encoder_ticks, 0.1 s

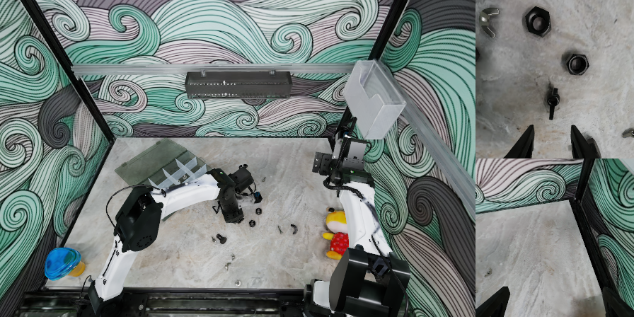R joints -14 78 66 -27 -3 -2, 400 -400 245, 76 -15 -64, -20 -98 0, 92. L joints -50 130 106 -58 4 21, 293 -62 53, 3 -15 -99, -95 -31 2, 37. Camera -109 -85 866, 64 1 -76, 1 -100 -1
1885,2939,2797,1744,2019,2027,92,1484,3529,3252,1384,2093,2290,37

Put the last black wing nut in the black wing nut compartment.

1885,2939,2797,1744,2019,2027,92,1475,3534,3253,1396,2083,2276,37
